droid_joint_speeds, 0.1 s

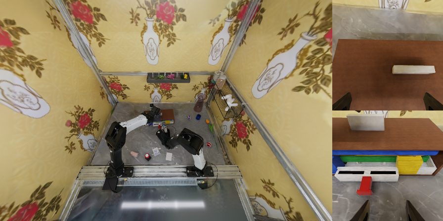R joints 53 113 45 31 42 27, 349 -28 51, 90 7 -43, 8 -100 0, 49. L joints -36 113 86 -27 -26 -34, 446 69 135, 69 4 -72, 9 -100 3, 94. Camera -134 -53 893, 65 0 -76, 0 -100 -1

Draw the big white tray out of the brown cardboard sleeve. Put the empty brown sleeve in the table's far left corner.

[0.08, 0.14, 0.20, -0.09, 0.03, 0.04, 0.48, -0.07, 0.27, 0.48, -0.32, 0.03, -0.04, 0.00]
